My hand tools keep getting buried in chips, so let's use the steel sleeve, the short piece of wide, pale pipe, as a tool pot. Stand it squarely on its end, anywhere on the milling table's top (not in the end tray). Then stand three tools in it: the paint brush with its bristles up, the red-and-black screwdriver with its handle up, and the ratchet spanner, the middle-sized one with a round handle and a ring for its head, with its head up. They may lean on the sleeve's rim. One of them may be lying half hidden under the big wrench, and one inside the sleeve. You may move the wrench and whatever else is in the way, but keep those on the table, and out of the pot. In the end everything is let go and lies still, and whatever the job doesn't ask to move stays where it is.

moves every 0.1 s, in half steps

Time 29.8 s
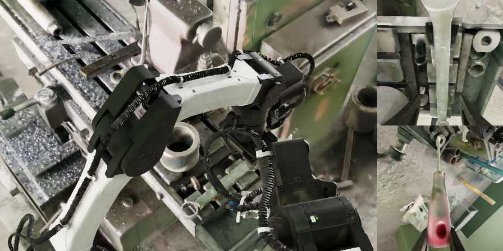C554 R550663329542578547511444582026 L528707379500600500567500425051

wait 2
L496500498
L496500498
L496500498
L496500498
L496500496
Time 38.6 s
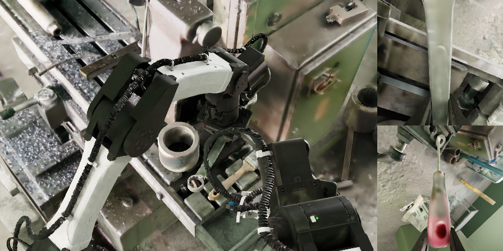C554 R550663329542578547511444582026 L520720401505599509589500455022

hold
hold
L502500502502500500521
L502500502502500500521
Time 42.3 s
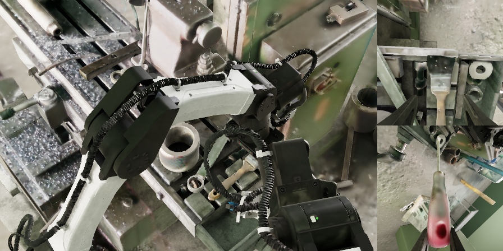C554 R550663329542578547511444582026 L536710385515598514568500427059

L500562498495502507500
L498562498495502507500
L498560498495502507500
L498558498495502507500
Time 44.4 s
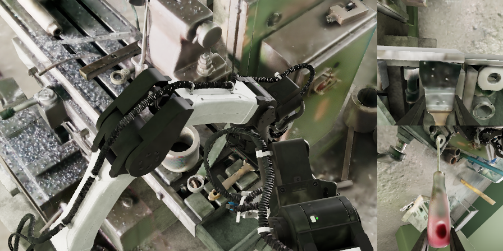C554 R550663329542578547511444582026 L536720384513598512568500427035

L498500500500500500466
L498482500
L498462500
L498430500
L500398500502500498490
L489364495509498473490
L474342485517496450490
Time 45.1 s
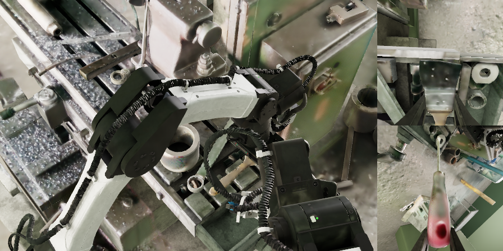C554 R550663329542578547511444582026 L534712383515598512568498427035

L463326478522494425490
L479322490530492408490
L487324510537492401490
L492326515543494401490
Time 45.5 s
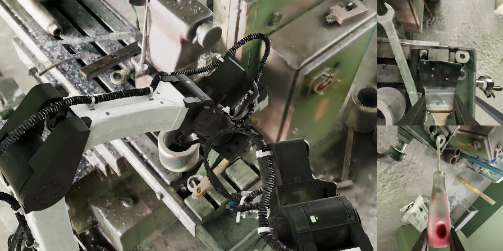C554 R550663329542578547511444582026 L524692377547585524567483428035

L493332531558502421490
L493336545570508442490
L493362567577512471490
L483392578580512495490
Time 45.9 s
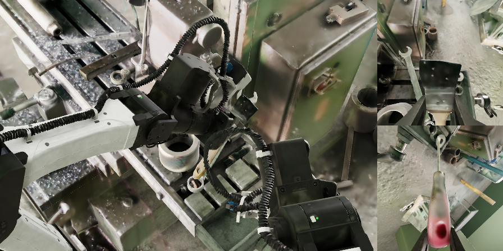C554 R550663329542578547511444582026 L521676381566563541561489421035

L475432597569506502490
L466456610557500504490
L471472600540498498490
L483486580527500493490
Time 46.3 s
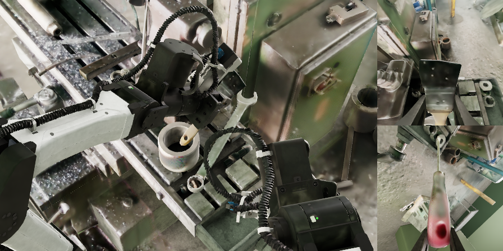C554 R550663329542578547511444582026 L516675395563556554561508421035

L497478549519502490490
L507466527517504488490
L510460515515504488490
L508460513513504489490
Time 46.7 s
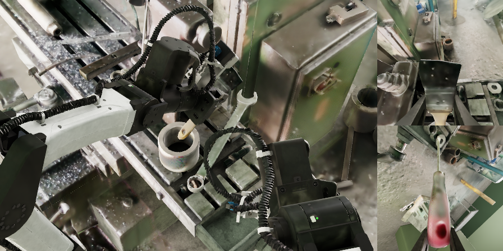C554 R550663329542578547511444582026 L515676398563555555561510421035

L507464511513504490490
L505464511511504491490
L503468512511502491490
L501474510507500493490
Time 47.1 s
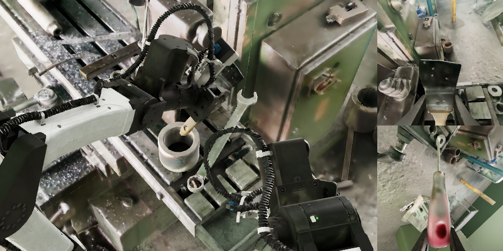C554 R550663329542578547511444582026 L516674399565552556560511421035

L501478506506500495490
L500484502
L500488500
L500488500
L500488502
L500488500
L500488500
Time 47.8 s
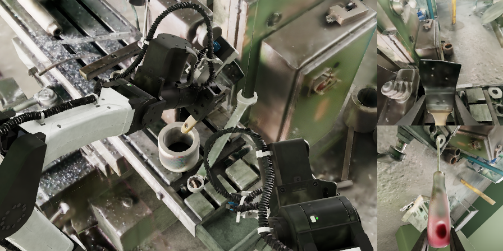C554 R550663329542578547511444582026 L516673400566550556560511421035

L500488500
L500492502
L500494502
hold
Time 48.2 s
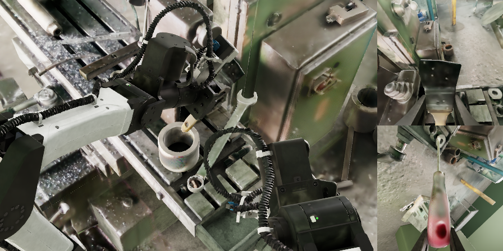C554 R550663329542578547511444582026 L516672400566549557560511421035

hold
hold
hold
L498504500
L484530502500494500490
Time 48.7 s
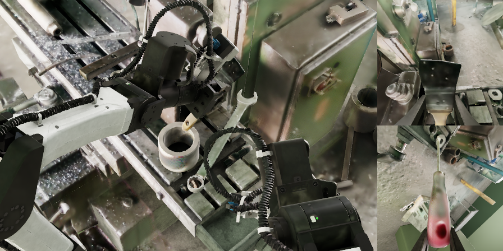C554 R550663329542578547511444582026 L516671400566549557560511421035

L468556504500488500490
L466564504500488500490
L465580496498490502490
L473572495500492500490
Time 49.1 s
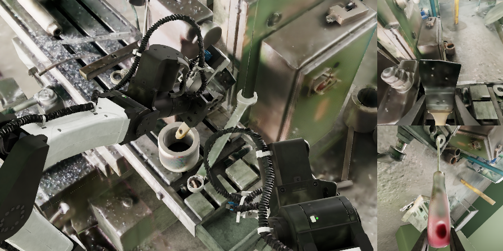C554 R550663329542578547511444582026 L512679399564549559562511422035

L475574493500494500490
L481558496
L484554498
L486556498
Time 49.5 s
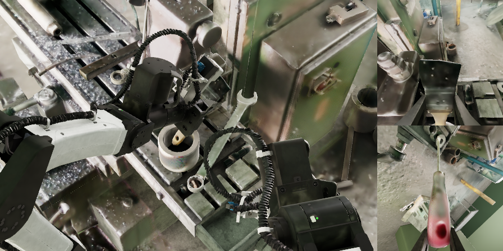C554 R550663329542578547511444582026 L510683399564547561563512424035

L483568496496496502490
L483570494494496505490
L485564492494498505490
L487558491494498503490
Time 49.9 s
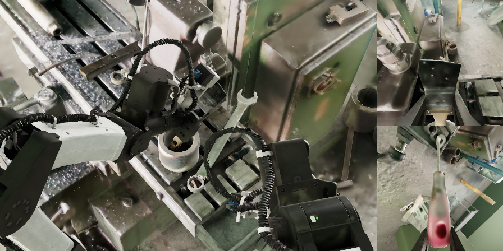C554 R550663329542578547511444582026 L509687399564546561564512424034

L487556491494498503490
L487560489492498505490
L489560487492500505490
L489554489492500505490
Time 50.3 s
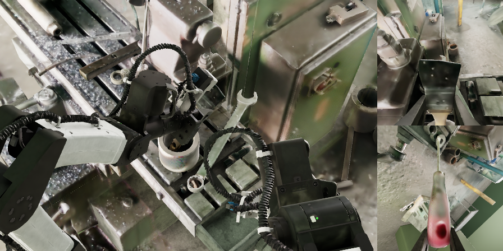C554 R550663329542578547511444582026 L508689399564546562565512425034

L491550489492500505490
L492546487492500505490
L492546487492500505490
L492548485491500505490
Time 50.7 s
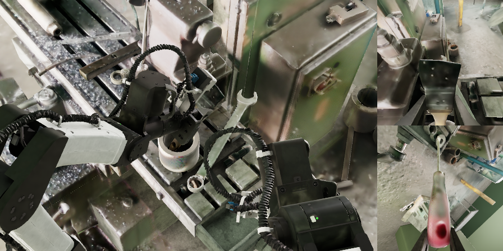C554 R550663329542578547511444582026 L508690399564545563565513425034

L492548485491500505490
L492540487492500505490
L497522492
L500504498
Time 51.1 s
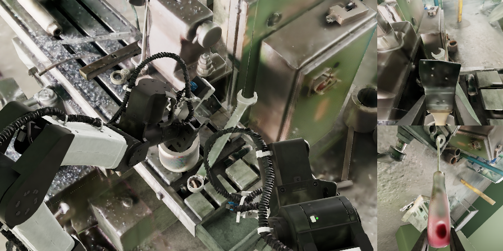C554 R550663329542578547511444582026 L507695398563548561565512425034

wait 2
L500504498
L500504498
L500504498
L500504498
L498504500
hold
L498504500
L500504498498500502518
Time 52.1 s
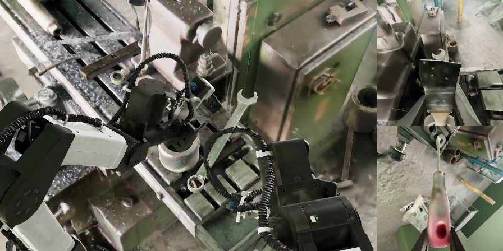C554 R550663329542578547511444582026 L507695398563548561565512425035

L500504498498500502518
L500504498498500500516
hold
hold
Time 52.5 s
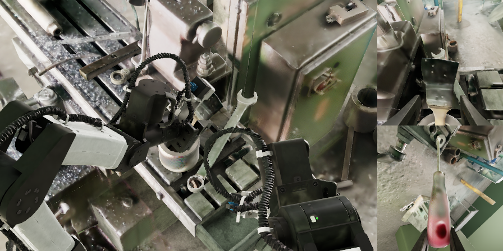C554 R550663329542578547511444582026 L507695398563548561565512425051

hold
L491488489
L482478480
L461460472498500504500
L444442470501498506500
L414448487500494516500
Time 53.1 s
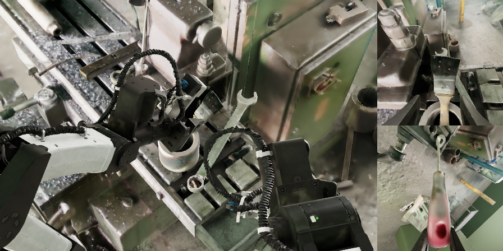C554 R550663329542578547511444582026 L501689395561548563566513426051

L393468500497492528500
L378496524487494532496
L380498542485498528500
R478498517501498494490 L392500560479508508495
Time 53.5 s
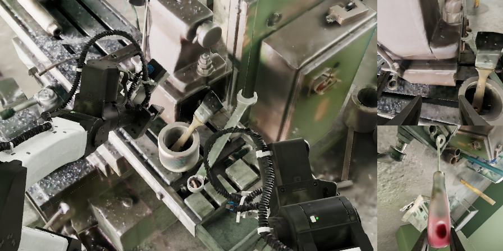C554 R550663329542578547511444582026 L479687402547558567572519433047

R457496531501494490490 L407516569471518493500
R428492556502492482490 L424532575463528476500
R413484572505492475490 L440532575464534462500
R408478579509494471490 L461528581467534457500
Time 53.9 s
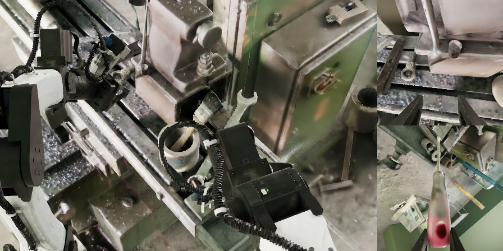C554 R536664339543575550498445584026 L461696419554566553571499430045

R410478576509494469490 L473526582469532457500
R414476574508496467490 L494530587476526466494
R416476574508496465490 L506534590481520474494
R425478565508496465490 L525536580489512487500
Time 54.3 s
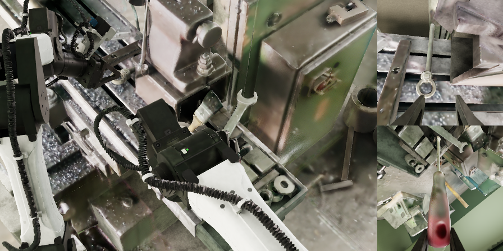C554 R520662351547568556486444581026 L456703436565563542564484425040

R434482556506496467490 L533534577496506496500
R458482539505498471490 L536522556498504500500
R471484529503498475490 L538516550500500504500
R493488511502502480490 L526506531
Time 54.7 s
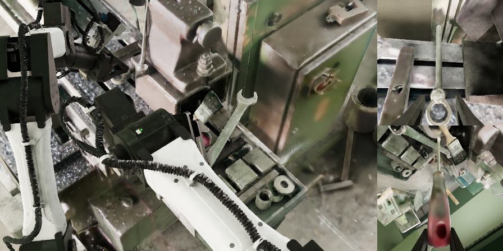C554 R507661361551561560476442578026 L460710447565564540563484424040

R504492502500502482490 L512498521
R510494497498502484490 L506494515
R510496497498502486490 L506492513
R506496497499502488490 L505492511
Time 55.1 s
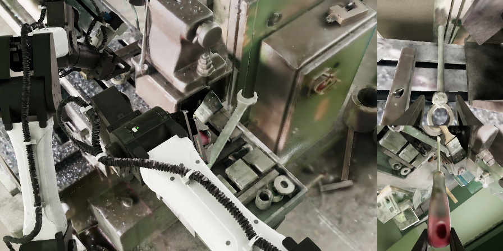C554 R508660361553560560475443578026 L460710449564565541564485425040

R506498499499502488490 L507494509
R504498498499502492490 L506498503
R504500498 L506500499
L504502498
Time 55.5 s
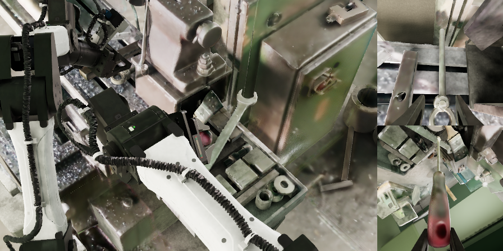C554 R508660361556558559473445579026 L461709450564564542564485425040

hold
hold
hold
hold
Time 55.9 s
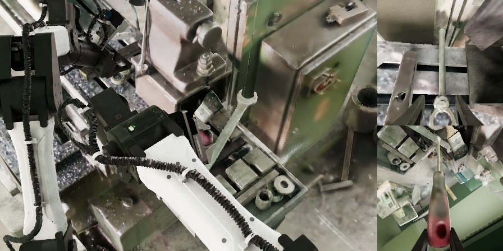C554 R509660360556558560473445579026 L461710450564564542564485425040

hold
R504524518498488504490 L509510505487502506500
R510546535497476506490 L515522512475502513500
R507568545495474509490 L523534511470502517500
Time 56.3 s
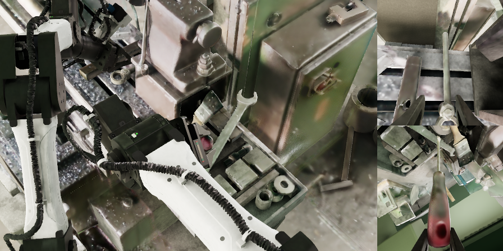C554 R510667362555559559468450580026 L462709454563567540564485424040

R498560555502478514490 L526546495464502518500
R483520548510484519490 L514544480469500513500
R475522543510486517490 L506540477477498509500
R476532539508490513490 L500532478483496506500
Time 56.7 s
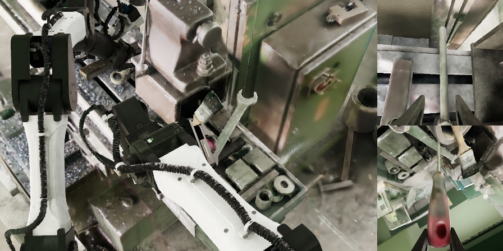C554 R511673367552560561465450579026 L467714455560573532563481425040

R474544539506492515490 L502526486489498505500
R476542533506492513490 L503524490491498505500
R477544529504492514490 L505520491492498503500
R479540527502492514490 L503516494494498503500
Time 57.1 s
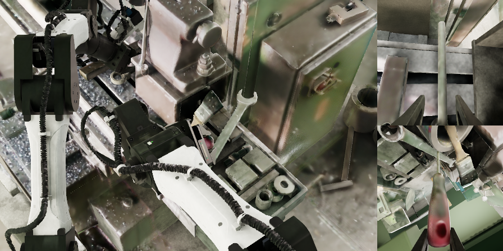C554 R510677370551559563465448578026 L468716454560575530563479426040

R479540527501492512490 L502514496494498503500
R479540525501492512490 L502514496
R480538522501492512490 L502514498
R482536520499494512490 L504512498
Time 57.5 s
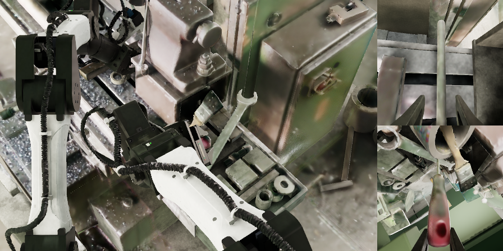C554 R509680372551559563465447577026 L468717454560575529564478426040

R484536520499494510490 L502512498
R484536520499494510490 L502512498
R486528518499494510490 L500510498
R487520513501494512490 L498510500
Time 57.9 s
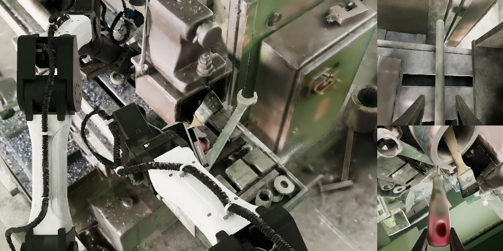C554 R508684373551559563465447578026 L469718454560575529564478426040

R487514511501494512490 L498508500
R487514511501494512490 L498508500
R487514511501494510490 L498506498
R489514511501494510490 L498506500
